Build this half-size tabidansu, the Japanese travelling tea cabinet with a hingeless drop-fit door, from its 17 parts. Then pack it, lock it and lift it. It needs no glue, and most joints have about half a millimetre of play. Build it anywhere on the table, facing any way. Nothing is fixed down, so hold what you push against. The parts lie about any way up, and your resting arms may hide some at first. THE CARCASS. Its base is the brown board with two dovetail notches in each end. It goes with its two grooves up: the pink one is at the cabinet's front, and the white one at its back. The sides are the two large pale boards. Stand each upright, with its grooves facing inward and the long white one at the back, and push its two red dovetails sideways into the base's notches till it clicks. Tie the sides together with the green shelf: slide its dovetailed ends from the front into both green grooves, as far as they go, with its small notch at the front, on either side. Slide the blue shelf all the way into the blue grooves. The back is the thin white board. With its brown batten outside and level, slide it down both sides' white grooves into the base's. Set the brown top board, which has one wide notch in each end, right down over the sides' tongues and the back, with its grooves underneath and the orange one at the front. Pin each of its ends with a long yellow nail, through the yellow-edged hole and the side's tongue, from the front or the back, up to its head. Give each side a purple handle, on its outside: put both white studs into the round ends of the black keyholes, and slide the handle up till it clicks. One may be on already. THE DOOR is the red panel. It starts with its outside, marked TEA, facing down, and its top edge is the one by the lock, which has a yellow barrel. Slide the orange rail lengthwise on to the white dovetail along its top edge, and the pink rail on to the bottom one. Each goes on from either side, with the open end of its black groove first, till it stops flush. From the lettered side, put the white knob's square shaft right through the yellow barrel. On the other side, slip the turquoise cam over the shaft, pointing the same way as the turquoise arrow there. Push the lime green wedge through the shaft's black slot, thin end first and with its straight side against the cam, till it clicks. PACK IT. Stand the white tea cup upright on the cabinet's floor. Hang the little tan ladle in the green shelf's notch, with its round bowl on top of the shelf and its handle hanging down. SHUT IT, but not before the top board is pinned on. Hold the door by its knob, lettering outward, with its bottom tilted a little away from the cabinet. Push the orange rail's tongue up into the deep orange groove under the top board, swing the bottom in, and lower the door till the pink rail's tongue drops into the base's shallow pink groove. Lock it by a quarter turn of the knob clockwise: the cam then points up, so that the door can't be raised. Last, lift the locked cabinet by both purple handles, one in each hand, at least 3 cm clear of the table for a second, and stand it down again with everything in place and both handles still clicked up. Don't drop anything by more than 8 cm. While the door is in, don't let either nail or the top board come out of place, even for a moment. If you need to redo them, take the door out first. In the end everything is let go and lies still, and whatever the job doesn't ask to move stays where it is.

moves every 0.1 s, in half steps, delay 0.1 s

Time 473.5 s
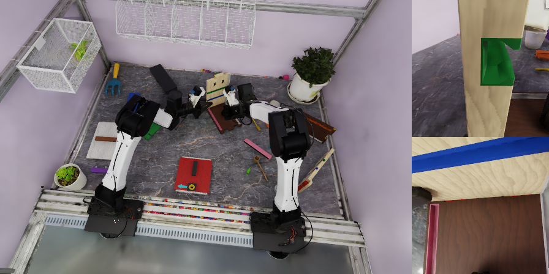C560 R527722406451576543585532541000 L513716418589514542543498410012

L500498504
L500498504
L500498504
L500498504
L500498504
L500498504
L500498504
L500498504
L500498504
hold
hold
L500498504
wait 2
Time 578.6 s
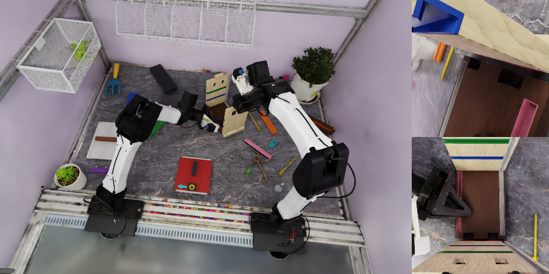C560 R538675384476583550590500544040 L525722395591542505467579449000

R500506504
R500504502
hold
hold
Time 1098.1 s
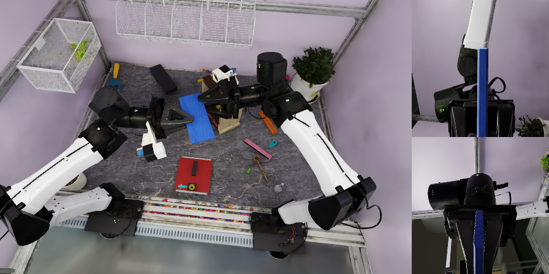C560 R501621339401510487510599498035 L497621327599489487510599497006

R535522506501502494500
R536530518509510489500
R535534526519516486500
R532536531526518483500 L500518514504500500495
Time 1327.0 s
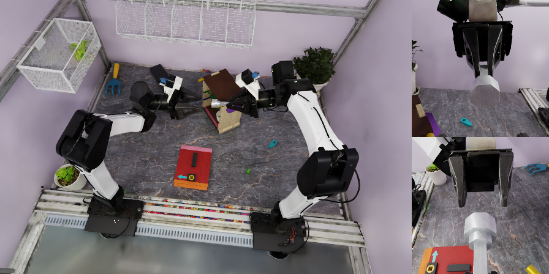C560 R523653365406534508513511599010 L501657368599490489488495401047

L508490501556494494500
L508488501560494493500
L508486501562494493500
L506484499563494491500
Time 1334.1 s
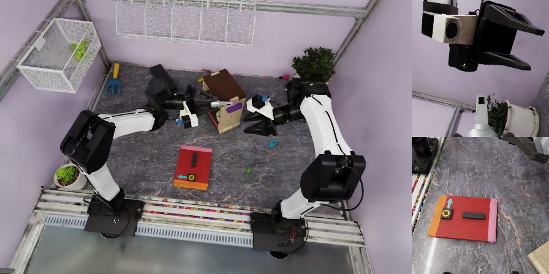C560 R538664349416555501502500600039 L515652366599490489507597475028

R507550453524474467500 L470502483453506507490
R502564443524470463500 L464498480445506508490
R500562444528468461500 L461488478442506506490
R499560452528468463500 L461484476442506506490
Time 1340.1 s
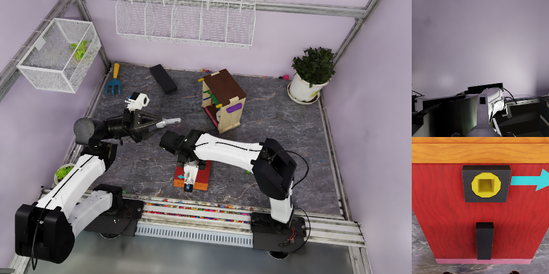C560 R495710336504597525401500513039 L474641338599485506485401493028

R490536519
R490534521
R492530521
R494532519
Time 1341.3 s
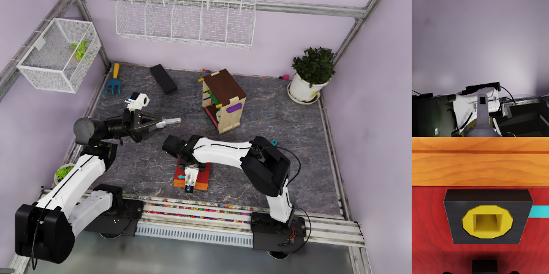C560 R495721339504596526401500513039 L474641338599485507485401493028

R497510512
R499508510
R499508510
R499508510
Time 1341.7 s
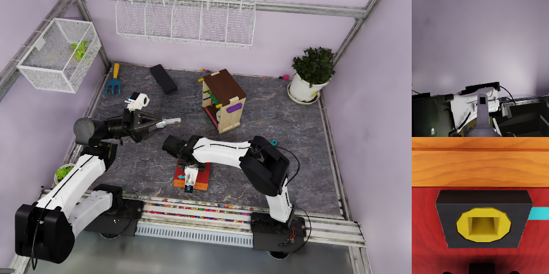C560 R494722339503596527401500513039 L474641338599485507485401493028

R499508508
R498506504
hold
hold
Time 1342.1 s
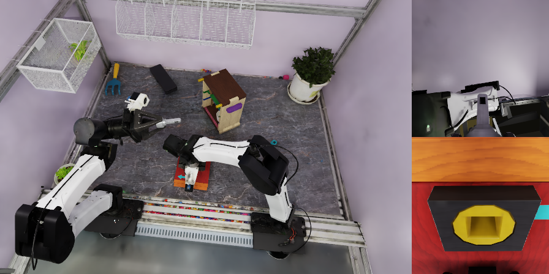C560 R494723341503596526401499513039 L474641338599485507485401493028

hold
R500500500500500498461
R500500500500500498461
R502498500500500498483
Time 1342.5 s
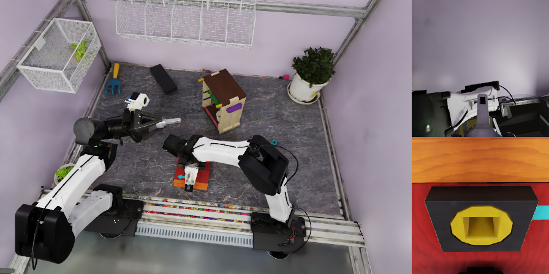C560 R494723341503596526401499513017 L474641338599485507485401493028

R500498500500500498483
R500498500500500498483
hold
hold
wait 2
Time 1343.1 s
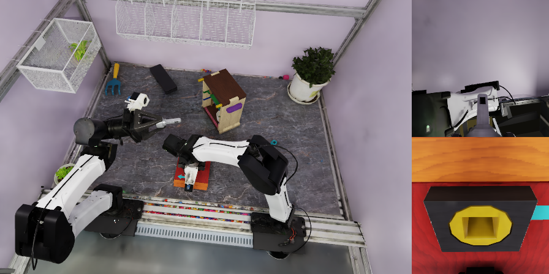C560 R494723341503597526401500513018 L474641338599485507485401493028

hold
R517486494498498500490
R533474492496496498490
R560470483494504499490
R588470476490512499490
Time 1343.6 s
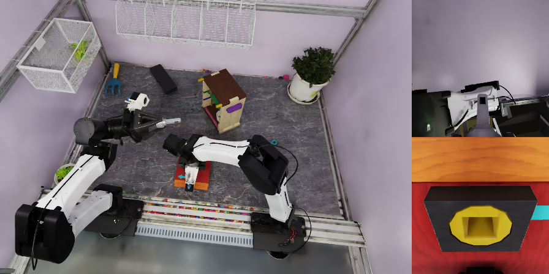C560 R495723340504597525401500512018 L474641338599485507485401493028

R576470477492514501490
R568464478488522503490
R560460479487530506490
R560452481483536508490
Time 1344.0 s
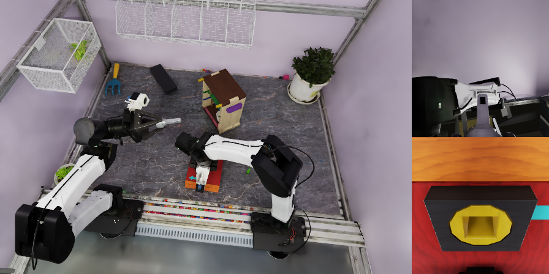C560 R507721338508598519402505519018 L474641338599485507485401493028

R560446483483540508490
R550442482481538510490
R540442481479538512490
R530436484480536516490
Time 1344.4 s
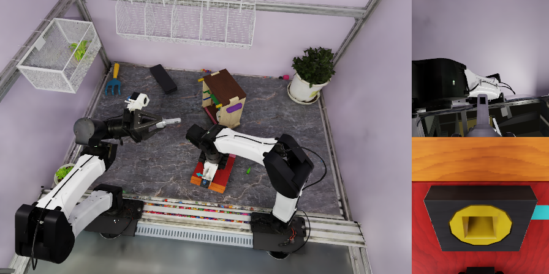C560 R517716336510599507407506537018 L474641338599485507485401493028

R523432487480536518490
R519430486480536520490
R516432484480534520490
R514432482478534523490
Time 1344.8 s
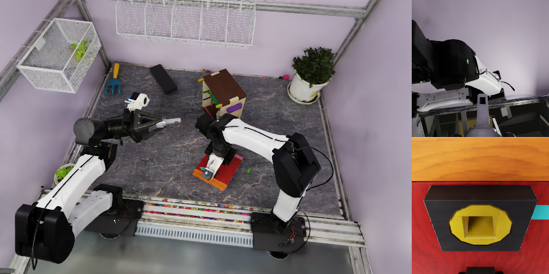C560 R521710337505600496415506552018 L474641338599485507485401493028

R512432481478534523490
R508430481479534525490
R504428479479534527490
R502428480479532529490
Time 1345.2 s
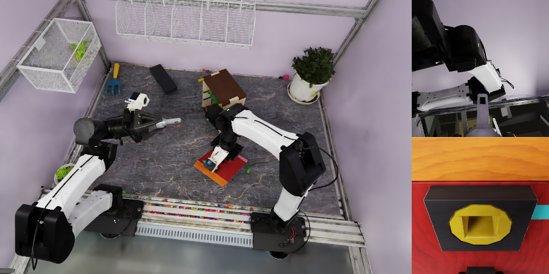C560 R524704337496599485424506565018 L474641338599485507485401493028

R500426480479532531490
R496426480479532531490
R494424481481532532490
R490422481482532534490
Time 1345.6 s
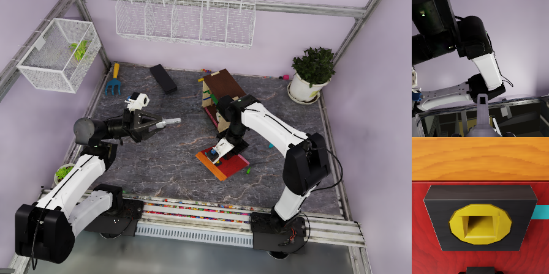C560 R525697337483596477435506575018 L474641338599485507485401493028

R490420481482532534490
R486420481482532536490
R484420482484532538490
R482418482484530540490
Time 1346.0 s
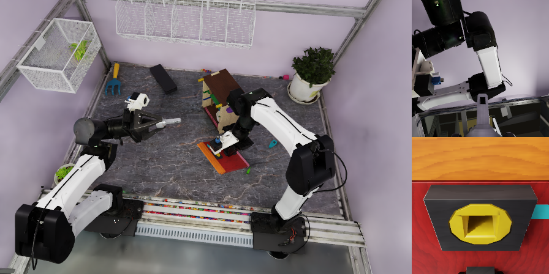C560 R526690337468591473446506584018 L474641338599485507485401493028

R480416486487530542490
R477414491489530544490
R473414491491530545490
R469410495493528547490
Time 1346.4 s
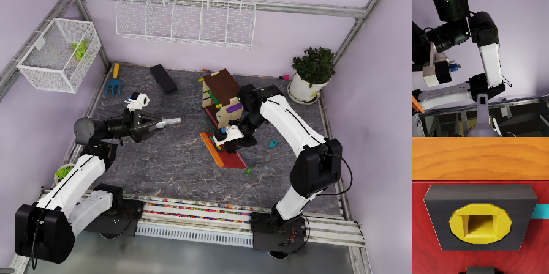C560 R525683338452583473458505591018 L474641338599485507485401493028

R468408498495528549490
R466408498496526551490
R466406500498526551490
R464406498498524553490
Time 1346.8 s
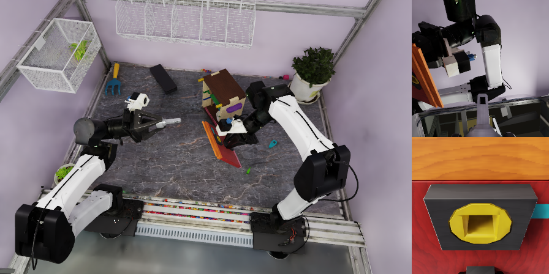C560 R523675339436573478470503595018 L474641338599485507485401493028

R461406496498524553490
R457406495496522553490
R455404497498522555490
R449400498500520554490
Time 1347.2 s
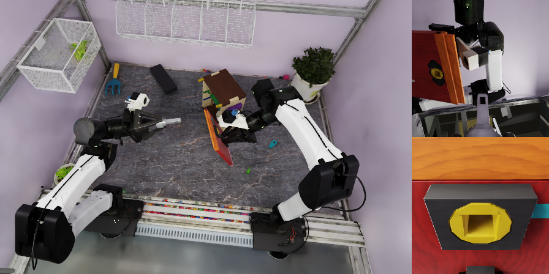C560 R519666339422561485482502598018 L474641338599485507485401493028

R443396498502518554490
R437408499505514544490
R437422495506508536490
R445436494507506527490
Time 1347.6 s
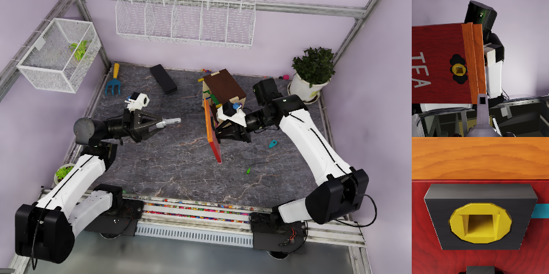C560 R513658339412548493493502600018 L474641338599485507485401493028

R459446497509504523490
R469454493510502519490
R475458491512500515490
R477462489512496513490
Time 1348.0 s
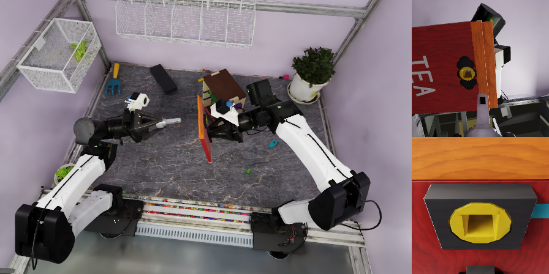C560 R507657339410543494496505600018 L474641338599485507485401493028

R478466486511496511490
R478468486513496511490
R479470488513496509490
R483470492513496511490
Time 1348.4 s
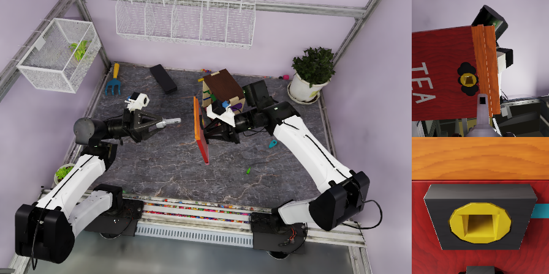C560 R504656338410544493495506600018 L474641338599485507485401493028

R489470493513498511490
R492468497513498511490
R492468497513498511490
R491468495513496513490
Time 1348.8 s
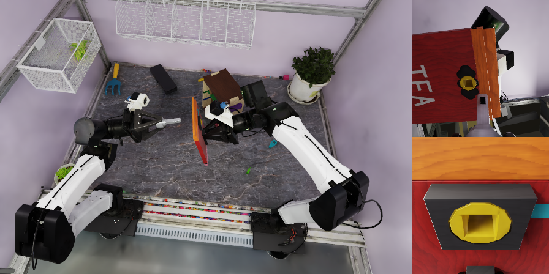C560 R504657337411544493495506600018 L474641338599485507485401493028

R491468495513496513490
R493470495513496511490
R495472494511496511490
R497480494507498507490
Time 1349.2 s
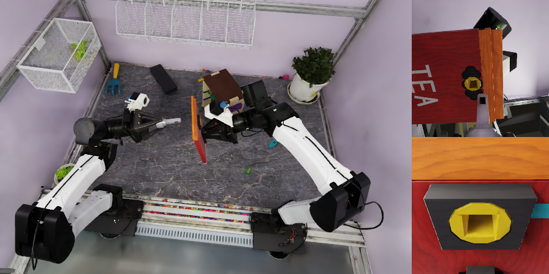C560 R503655337410542494494502600018 L474641338599485507485401493028

R498488496503498506490
R498498496
hold
hold
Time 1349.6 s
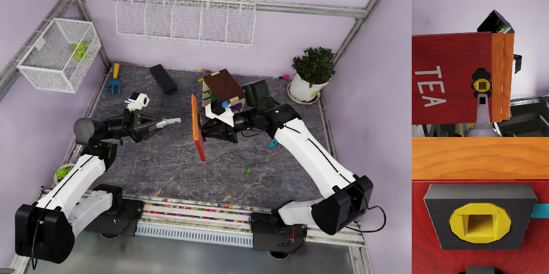C560 R502652337408540494494499600018 L474641338599485507485401493028

hold
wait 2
L508498495498502500490
L513498488
L521496486494502501490
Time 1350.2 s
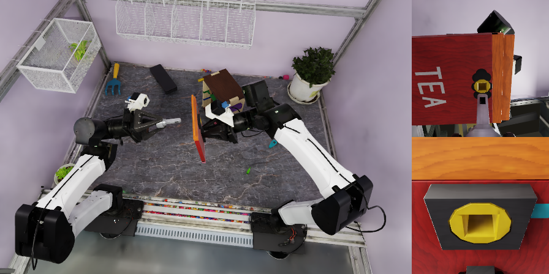C560 R502653337408540494493500600018 L475642338599485507486401495028

L524492483
L525488489496500498490
L524486497
L516482502
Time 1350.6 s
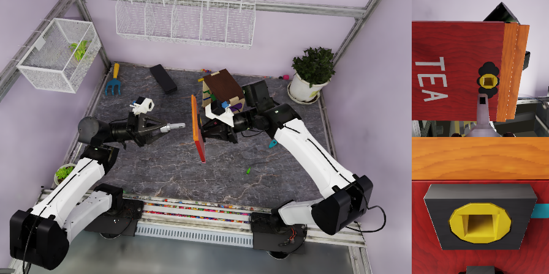C560 R502653337408540494493500600018 L478643335599486505486401500028

L514480502504496498490
L516478502506496497490
L518476500508498497490
L514474500510498497490
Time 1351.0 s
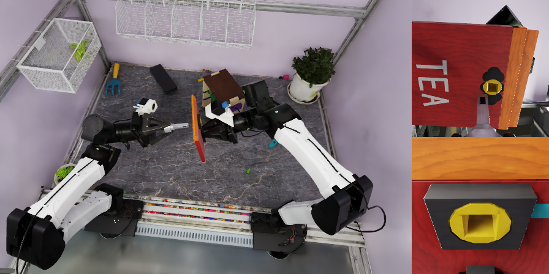C560 R502653337408540494493500600018 L480643336599487506487401503028

L510476501510496497490
L508476499510498497490
L508476497510498497490
L506474497510500497490
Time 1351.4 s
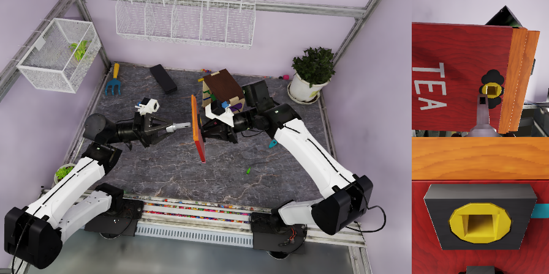C560 R502653337408540494493500600018 L482643336599487507487401502028

L506474497510500497490
L506474495510500497490
L506476495510500497490
L504476496510500497490
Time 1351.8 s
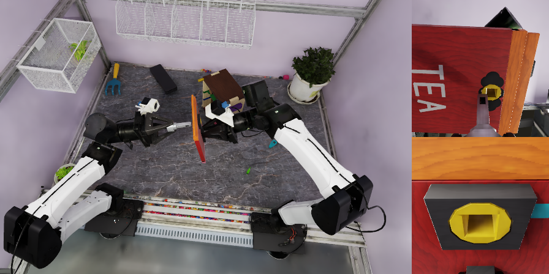C560 R502653337408540494493500600018 L482643336599487507487401502028

L502476496512500497490
L502478496510500497490
L502486496508500499490
L502494498
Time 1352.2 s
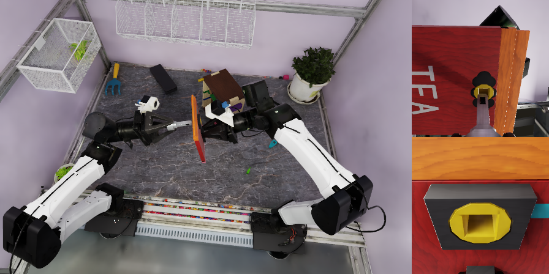C560 R502653337408540494493500600018 L482640336599486507486401499028

L500498498
hold
hold
L502504500496500502490
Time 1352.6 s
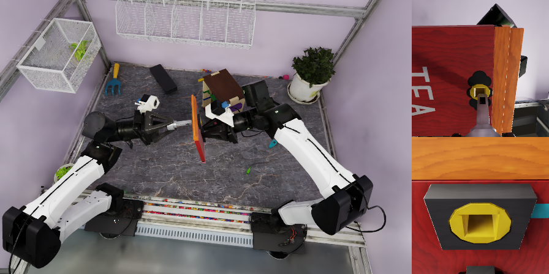C560 R502653337408540494493500600018 L483640336599485506486401497028

L504504500494498503490
L504502500
hold
hold
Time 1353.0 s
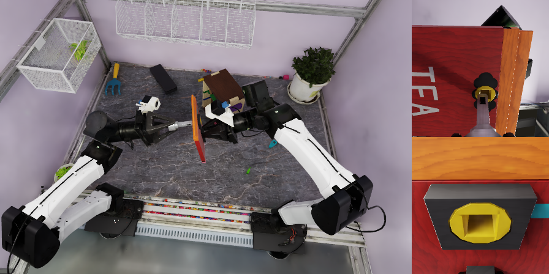C560 R502653337408540494493500600018 L483641336599487507487401500028

L500494498
L500494498
L500494496
L498496498
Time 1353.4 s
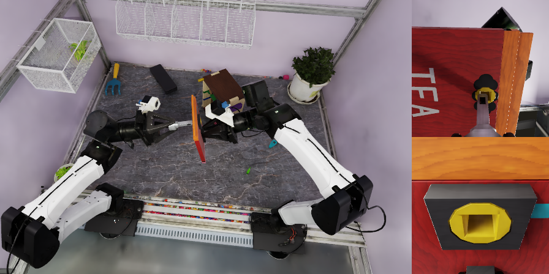C560 R502653337408540494493500600018 L483641336599487508487401500028

hold
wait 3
L502498500
L504498498
L504498500
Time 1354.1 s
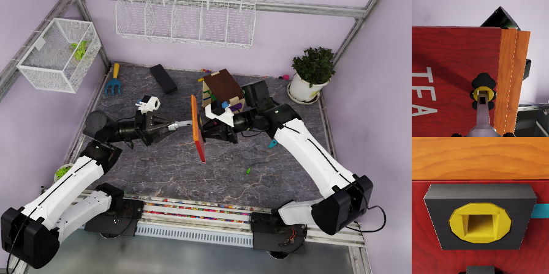C560 R502653337408540494493500600018 L483640336599487508487401499028

L506500499
L506502501504500502490
L506506503506500501490
L505504506
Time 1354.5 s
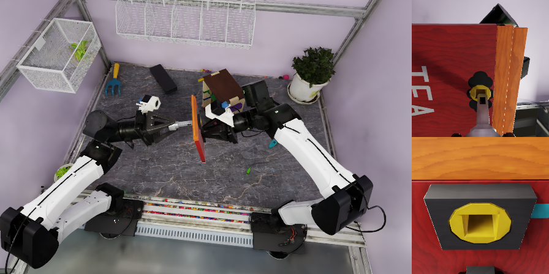C560 R502653337408540494493500600018 L484639335599487507487401498028

L504502504
L504498502496500500490
L504496502490500499490
L504500502488500499490
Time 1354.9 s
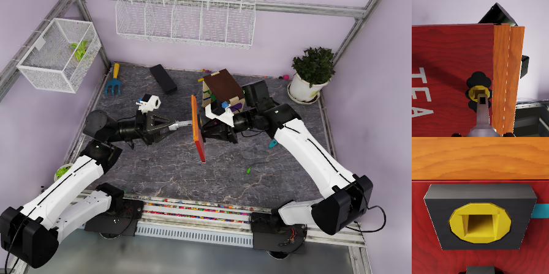C560 R502653337408540494493500600018 L484639335599487507487401496028

L500500500500500500490
L500500500500500500490
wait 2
L496504502
L492506503
L490508503496502500490
L490512503
